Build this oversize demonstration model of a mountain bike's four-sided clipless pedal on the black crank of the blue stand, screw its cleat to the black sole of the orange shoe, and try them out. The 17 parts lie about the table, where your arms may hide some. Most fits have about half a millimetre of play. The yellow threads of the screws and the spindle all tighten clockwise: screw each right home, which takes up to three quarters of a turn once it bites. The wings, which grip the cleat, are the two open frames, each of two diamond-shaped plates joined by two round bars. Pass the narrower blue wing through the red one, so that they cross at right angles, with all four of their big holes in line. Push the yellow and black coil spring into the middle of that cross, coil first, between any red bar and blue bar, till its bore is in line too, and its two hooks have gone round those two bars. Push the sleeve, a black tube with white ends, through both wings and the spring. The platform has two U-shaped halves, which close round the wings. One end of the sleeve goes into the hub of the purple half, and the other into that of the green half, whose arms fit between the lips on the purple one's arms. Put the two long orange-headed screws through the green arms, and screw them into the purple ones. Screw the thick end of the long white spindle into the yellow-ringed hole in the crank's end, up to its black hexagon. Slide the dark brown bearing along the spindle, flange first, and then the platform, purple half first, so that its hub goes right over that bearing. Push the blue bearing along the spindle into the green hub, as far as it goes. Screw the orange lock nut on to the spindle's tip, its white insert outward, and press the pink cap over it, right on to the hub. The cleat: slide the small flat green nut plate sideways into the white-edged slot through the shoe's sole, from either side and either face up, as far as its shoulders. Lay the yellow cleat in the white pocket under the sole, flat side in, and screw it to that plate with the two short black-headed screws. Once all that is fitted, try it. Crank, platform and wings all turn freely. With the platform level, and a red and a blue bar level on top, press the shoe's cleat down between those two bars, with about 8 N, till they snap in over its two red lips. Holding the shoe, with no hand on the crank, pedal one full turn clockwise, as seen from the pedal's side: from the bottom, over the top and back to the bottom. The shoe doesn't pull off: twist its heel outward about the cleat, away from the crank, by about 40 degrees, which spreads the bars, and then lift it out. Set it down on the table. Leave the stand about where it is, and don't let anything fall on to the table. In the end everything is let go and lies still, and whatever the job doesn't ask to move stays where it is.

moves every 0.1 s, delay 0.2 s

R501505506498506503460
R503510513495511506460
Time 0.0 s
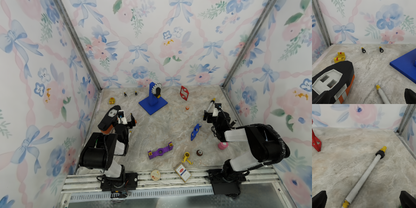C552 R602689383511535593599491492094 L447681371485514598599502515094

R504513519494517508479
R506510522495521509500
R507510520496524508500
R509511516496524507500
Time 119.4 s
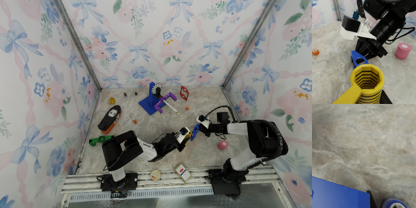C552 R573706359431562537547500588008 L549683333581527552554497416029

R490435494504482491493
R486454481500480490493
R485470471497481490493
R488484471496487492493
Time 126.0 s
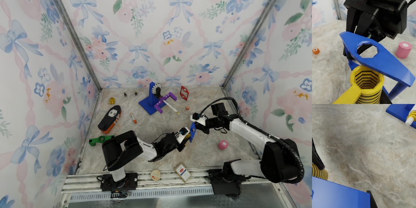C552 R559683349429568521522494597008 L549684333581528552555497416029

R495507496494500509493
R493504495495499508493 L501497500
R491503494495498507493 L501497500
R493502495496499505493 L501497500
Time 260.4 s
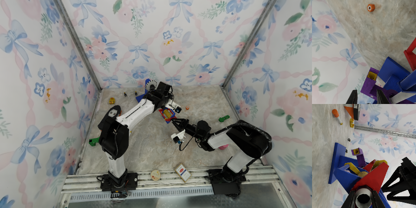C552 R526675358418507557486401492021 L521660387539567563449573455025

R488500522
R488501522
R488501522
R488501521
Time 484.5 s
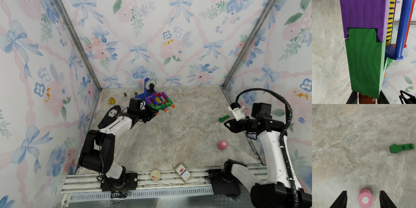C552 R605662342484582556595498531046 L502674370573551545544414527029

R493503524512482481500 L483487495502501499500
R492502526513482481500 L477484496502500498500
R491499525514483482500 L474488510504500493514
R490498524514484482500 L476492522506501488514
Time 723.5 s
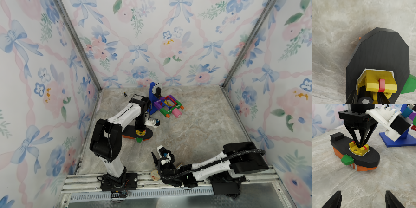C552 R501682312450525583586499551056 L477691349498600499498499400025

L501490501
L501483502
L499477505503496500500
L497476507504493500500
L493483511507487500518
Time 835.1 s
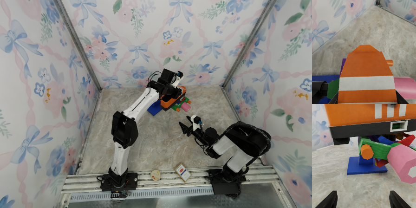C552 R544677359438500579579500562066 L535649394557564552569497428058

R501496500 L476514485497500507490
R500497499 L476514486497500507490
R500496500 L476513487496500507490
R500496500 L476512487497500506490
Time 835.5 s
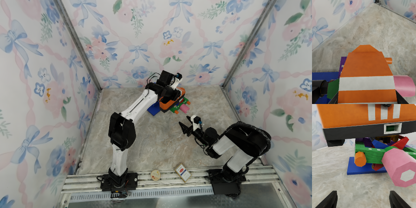C552 R544677359438500579579500562066 L533650391556565551569498427058

R501496500 L475512487496500506490
R500496500 L474511486496499506490
R500497499 L476510487496500506490
R500497500 L478510489496500506490
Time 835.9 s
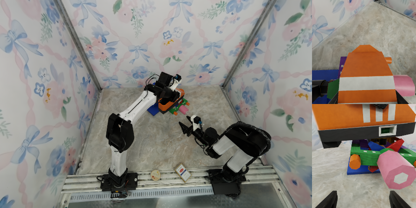C552 R544677359438499579579500562066 L531651389556565551568498427058

R500496500 L480509490496500506490
R501496500 L481509490496500505490
R500497500 L481509490496500505490
R500497500 L480509491496500505490
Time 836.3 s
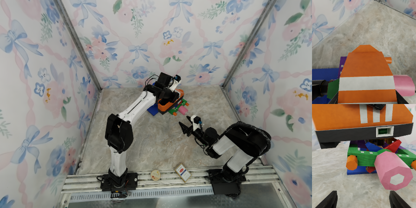C552 R544677359438499579579500562066 L531651389556565551568498427058

R500496500 L483508491496500505490
R500496500 L486508493497499505490
R500496500 L489507496497499504490
R500497500 L492507498498498504490
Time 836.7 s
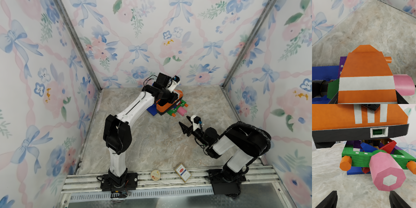C552 R544677359438499579579500562066 L528651387556566550567498426058

R500496500 L495507500498498503490
R500496499 L496506501499498503490
R500496500 L496506501499498502490
R500497500 L497506501499498502490
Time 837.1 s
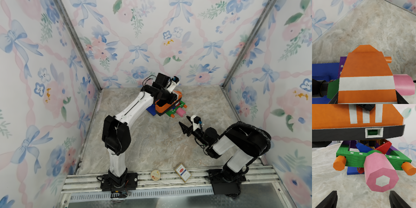C552 R544677359438499579579500562066 L527651386555568549567498426058

R500497500 L497506501
R500496499 L497505501
R500496500 L497505501
R501497500 L498505500
R500497500 L498505500
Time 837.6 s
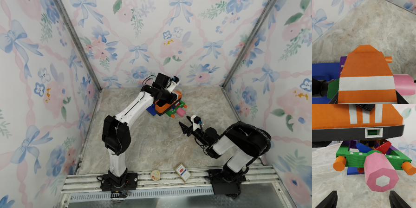C552 R544677359438499579579500562066 L527651386555568549568499426058

R500497500 L499505500
R500497500 L499505499
R500496500 L499504499
R500496500 L500504499
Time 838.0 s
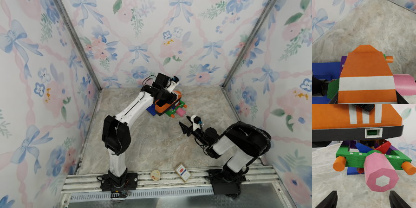C552 R544677359438499579579500562066 L527651386554568550568499427058

R500497500 L500503499
R500497500 L500503499
R500496500 L500503499
R500496500 L500502500
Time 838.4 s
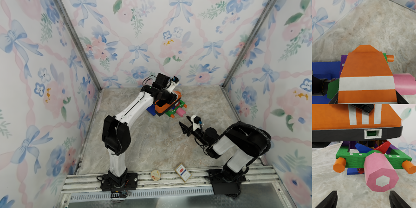C552 R544677359438499579579500562066 L526652386554568550568499427058

R500496500
R500496500
R500496500
R500497500 L503501503499498501490
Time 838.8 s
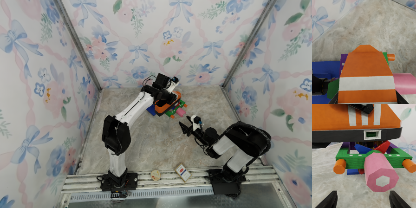C552 R544677359438499579579500562066 L526652386553569549568499427058

R500496500 L505501505499497501490
R500496500 L507501507499496501490
R500496500 L509501508500491501490
R500496500 L509504509500486501490
R500497500 L509504509500481500490
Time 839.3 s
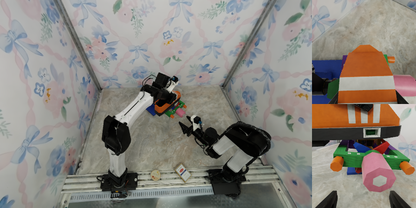C552 R544677359438499579579500562066 L526651386552569550570499429058

R500497500 L509504509500477499490
R500496500 L509503509500475499490
R500497499 L508503509500474499490
R500497499 L506503509500473498490
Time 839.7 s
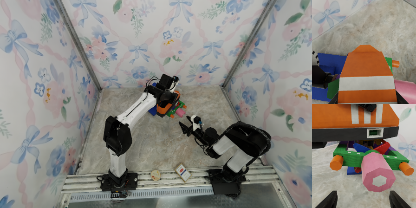C552 R544677359438499579579500562066 L526651386542570558581500442058

R500496500 L505503509501472498490
R501496500 L503503510501471498490
R501497500 L502503511501470499490
R500497499 L501503511502469499490
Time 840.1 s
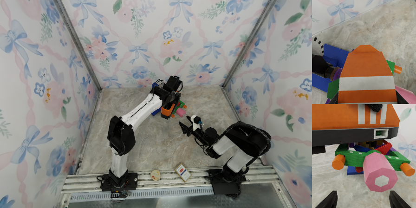C552 R544677359438499579579500562066 L528652386528571564592499460058

R500496500 L499503510502468500490
R500496500 L498503508503476500490
R501496500 L497504506503483501490
R500497500 L496505506503489502490
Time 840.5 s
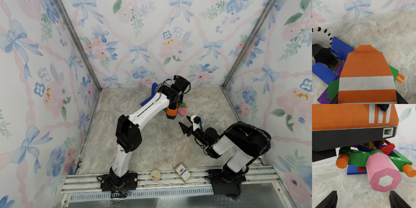C552 R544677359438499579579500562066 L530651387513572569599498483058

R500497500 L497505506503492503490
R500496500 L498505506502494504490
R500496500 L498506506503495505490
R500497500 L498506506502496505490
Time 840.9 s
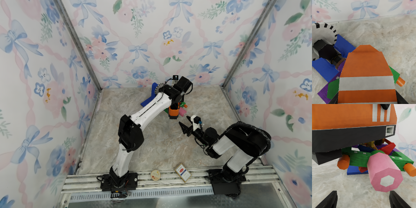C552 R544677359438499579579500562066 L529651387509571570600496492058

R500496500 L497505505502497504490
R500496499 L498505505501498503490
R500497500 L498505503
R500497500 L498504502
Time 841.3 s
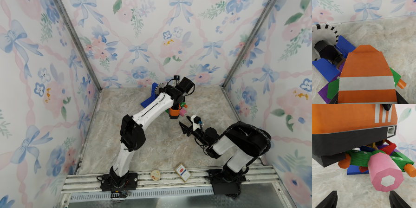C552 R544677359438499579579500562066 L530651387505570571600499494058

R500496500 L499503501
R500496499 L499502501
R500497500 L499502500
R500497500 L499502500
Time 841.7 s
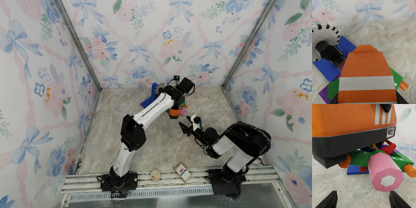C552 R544677359438499579579500562066 L530652388504569572600500495058

R501496500 L499502500
R500496500 L499502500
R500496499 L500502500
R500496500
R501497500 L499502500
R501496500 L499502500
R500496500
R500497500
R500497500
R500497500
R500496500
R500496500
R500497500
R500496500
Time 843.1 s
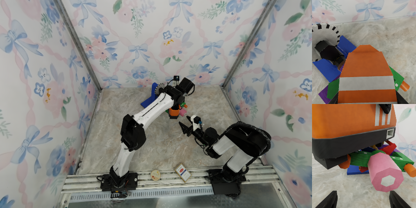C552 R544677359438499579579500562066 L529652388503570572600500496058

R500496500 L500493499
R500496500 L500487499
R500497500 L500480499
R500497500 L499474498
R500496500 L498469496
R500496500 L496465494502501498490
R500496500 L496462493503501497490
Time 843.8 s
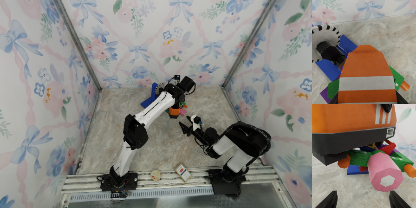C552 R544677359438499579579500562066 L529651388502571570600502496058

R500497500 L496466493502501497490
R500496500 L497480493
R500496500 L499492494
R500496500 L500502495498501502490
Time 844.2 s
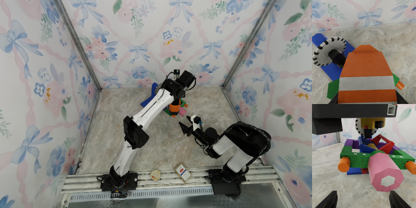C552 R544677359438499579579500562066 L528640388504568573600499496058

R500497499 L502502496
R500497500 L503498497
R500496500 L503496497
R500496500 L503495497
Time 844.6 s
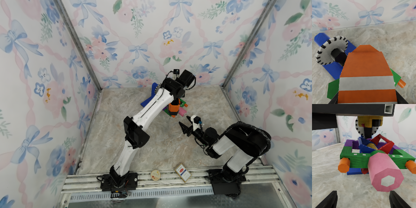C552 R544677359438499579579500562066 L527641387503570572600501496058

R500497499 L503495497
R500496500 L502496497
R500496500 L502497498
R500497500
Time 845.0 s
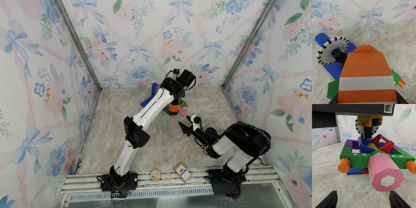C552 R544677359438499579579500562066 L527640387503570572600501496058

R500496500
R500496500
R500497500 L496498485499499499490
R500497500 L490496472
R500496500 L485493460500498499490
R500496500 L479482456503497496490
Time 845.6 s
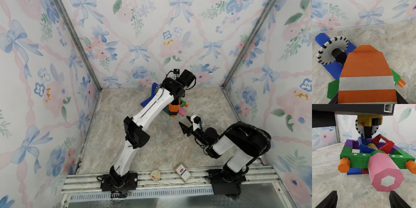C552 R544677359438499579579500562066 L527641386502571571600502495058

R500496500 L476473459507496493490
R500496500 L473476463507495493490
R500496500 L471486466506494494490
R500497500 L472497468505494496490
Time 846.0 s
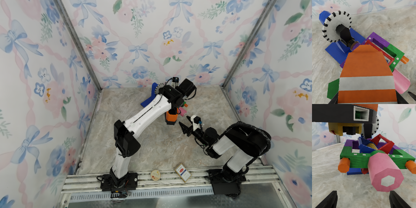C552 R544677359438499579579500562066 L523642371501573568600504494058

R500497500 L472503468504495497490
R500496500 L471506470504495497490
R500496500 L470507471505495496490
R500496500 L469507472505495496490
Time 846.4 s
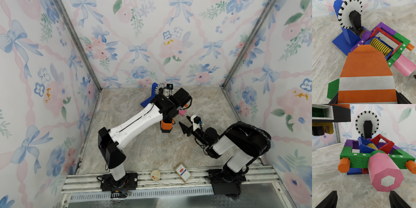C552 R544677359438499579579500562066 L515643359500572570600504496058

R500497500 L469510474505495496490
R500497500 L469513476505495496490
R500496500 L469517477505495497490
R500497500 L472523480505495498490
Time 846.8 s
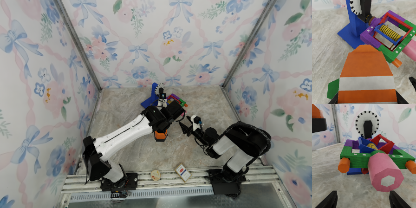C552 R544677359438499579579500562066 L506647348500570571600502498058

R500496500 L475528484505495498490
R500497500 L478530488505495498490
R500497500 L490532500504496498490
R500496500 L503532512504496497490
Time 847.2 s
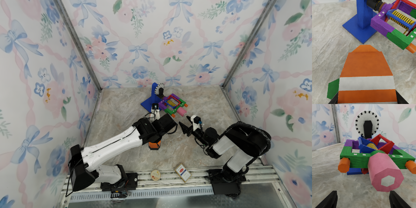C552 R544677359438499579579500562066 L498656341499569572600502499058

R500496500 L512532520504496497490
R500496500 L516534525504497497490
R500496500 L516535527503497499490
R500496500 L514532526503498499490
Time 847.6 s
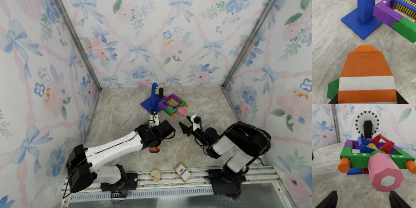C552 R544677359438499579579500562066 L499667342499568573600500501058

R500497500 L511523520503499499490
R500497500 L507520515
R500496500 L504519512
R500496500 L503520512
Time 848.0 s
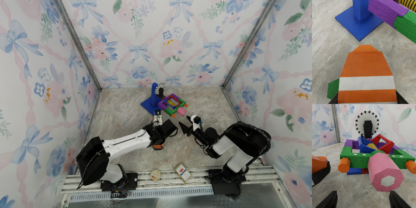C552 R544677359438499579579500562066 L503677348498567574600500503058

R501497500 L501521510
R500497500 L500518508
R500496499 L499516506
R500496500 L499515505
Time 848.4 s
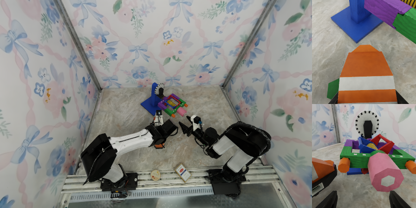C552 R544677359438499579579500562066 L505681352498566575600500503058

R501496500 L499515505
R501497500 L499516504
R500497500 L498516504
R500496500 L497513502
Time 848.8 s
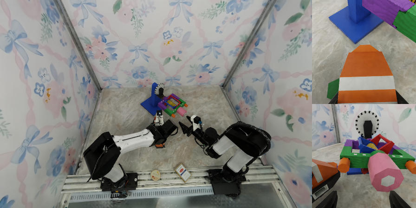C552 R544677359438499579579500562066 L506683353498565576600499503058

R500496500 L496511501
R500497500 L496509500
R500496500 L496509500
R500496500 L495509499
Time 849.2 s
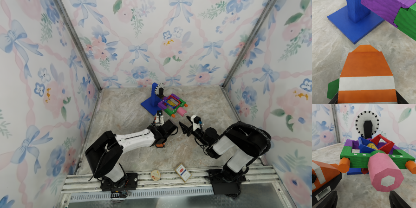C552 R544677359438499579579500562066 L506685354499565576600499503058

R500496500 L495509499
R500497500 L496508499
R500497500 L498505499
R500496500 L500502500
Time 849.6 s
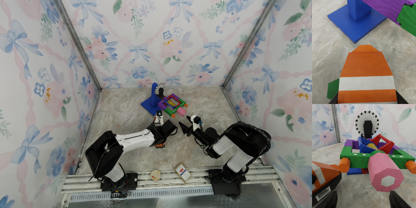C552 R544677359438499579579500562066 L505686354498565576600499503058

R500496500
R500496500
R500496500
R500496500
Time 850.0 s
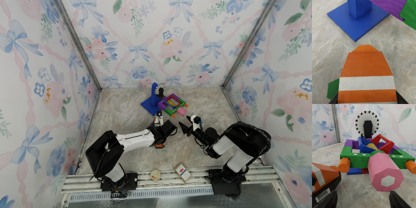C552 R544677359438499579579500562066 L505687354498566575600500503058

R500496500 L500506500
R500497500 L500511500
R500497500 L499514500501500500490
R500496500 L500509500
R500496500 L501505501
R500497500 L503503502
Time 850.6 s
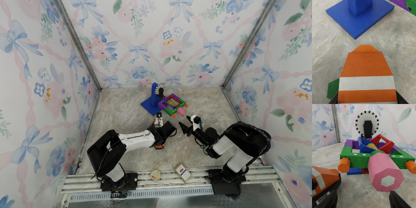C552 R544677359438499579579500562066 L505691354498567575600501503058

R500497500 L502504502
R500497499 L500507501502499500490
R500496500 L500507501
R500496500 L500505501
